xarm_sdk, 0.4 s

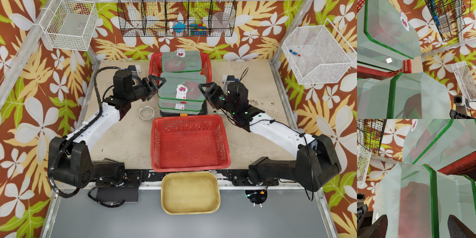R 328 -77 225, 72 62 -31, 1 -46 -89, 70. L 348 114 246, 61 -72 -33, -11 -49 87, 70. Camera -185 27 887, 49 1 -87, 0 -100 -1
right.set_servo_cartesian([328.5, -77.4, 225.2, -109.6, -19.9, -42.4])
right.set_gripper_position(635)
left.set_servo_cartesian([348.0, 114.0, 246.0, 110.8, -22.0, 32.2])
left.set_gripper_position(637)

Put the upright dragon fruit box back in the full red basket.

right.set_servo_cartesian([331.5, -74.5, 230.7, -108.3, -19.5, -43.8])
right.set_gripper_position(517)
left.set_servo_cartesian([350.8, 112.3, 239.8, 111.2, -21.6, 32.9])
left.set_gripper_position(507)
